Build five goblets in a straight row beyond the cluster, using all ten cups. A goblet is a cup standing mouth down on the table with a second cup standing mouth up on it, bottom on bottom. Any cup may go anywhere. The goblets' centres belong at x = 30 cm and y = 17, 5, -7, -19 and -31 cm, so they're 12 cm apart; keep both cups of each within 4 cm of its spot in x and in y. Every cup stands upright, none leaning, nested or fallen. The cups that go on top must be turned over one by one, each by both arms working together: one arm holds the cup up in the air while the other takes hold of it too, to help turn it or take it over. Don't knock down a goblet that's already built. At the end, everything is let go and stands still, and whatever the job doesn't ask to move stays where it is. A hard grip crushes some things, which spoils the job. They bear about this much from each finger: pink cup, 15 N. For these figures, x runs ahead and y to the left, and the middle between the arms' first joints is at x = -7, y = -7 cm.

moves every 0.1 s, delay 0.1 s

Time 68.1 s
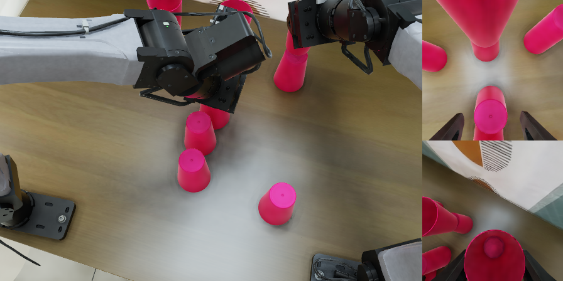C567 R535633362484575564597501524061 L498651341520587545592498462064

L496503499
L498501500
hold
hold
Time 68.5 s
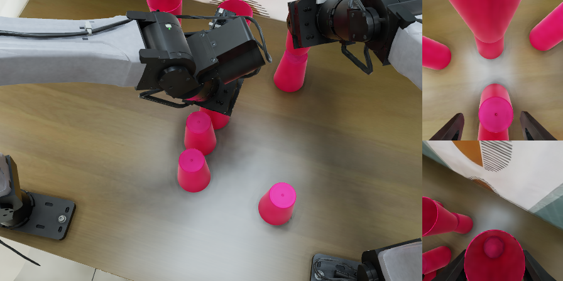C567 R535633362484575564597501524061 L497652340517588545592501462064

R501501499 L502508500
R502501498 L503516501
R502501497 L504527501
R502501497 L504535501
R502504497 L504529501
R502507498498500500500 L505518501
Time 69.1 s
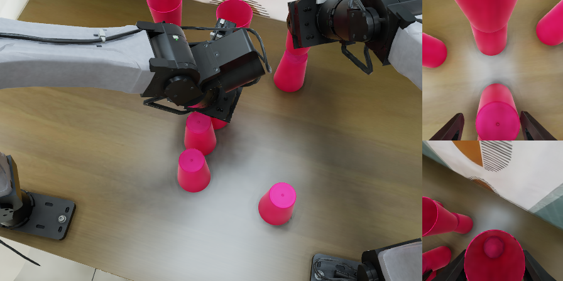C567 R535633362484575564597501524061 L496659340515588544592504462064

R502513499496500500500 L507506502501500496500
R502518499495500499500 L506504501501500496500
R502518499495500499500 L504504500
R502513499496500500500 L503504500
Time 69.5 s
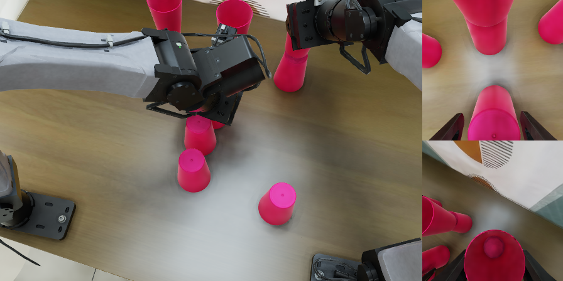C567 R535635362484576563597501524061 L497661341516588545592503462064

R502508498 L502505500
R502506498 L501505500
R502505498498500500531 L501504500500500499483
R502505497498500500531 L502502500500500499483
